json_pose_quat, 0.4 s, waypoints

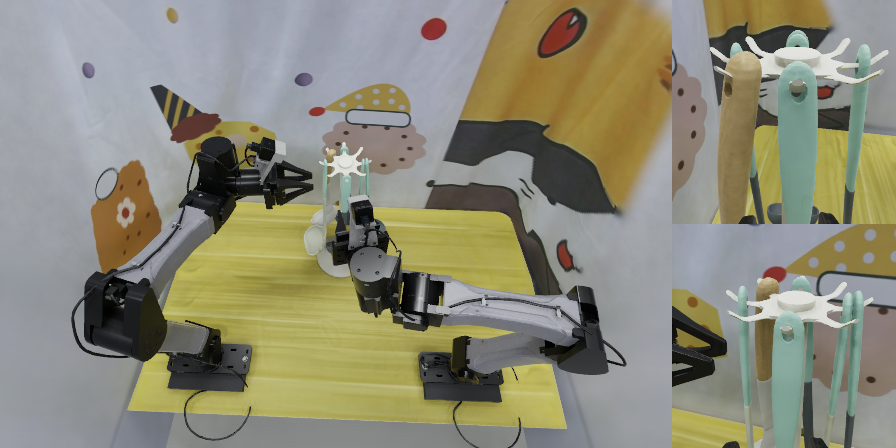R 209 -18 375, 96 25 -8, 25 -97 1, 33. L 305 74 355, 14 -99 -6, -99 -14 1, 30. Camera -165 0 926, 54 1 -84, 4 -100 1
{"right": {"position": [0.209, -0.018, 0.375], "rotation": [0.084, -0.730, -0.096, -0.672], "gripper": 0.033}, "left": {"position": [0.305, 0.074, 0.355], "rotation": [0.452, 0.552, -0.477, 0.514], "gripper": 0.030}}

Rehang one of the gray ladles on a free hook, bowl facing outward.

{"right": {"position": [0.209, -0.016, 0.373], "rotation": [0.083, -0.733, -0.093, -0.669], "gripper": 0.034}, "left": {"position": [0.298, 0.094, 0.352], "rotation": [0.440, 0.564, -0.461, 0.525]}}
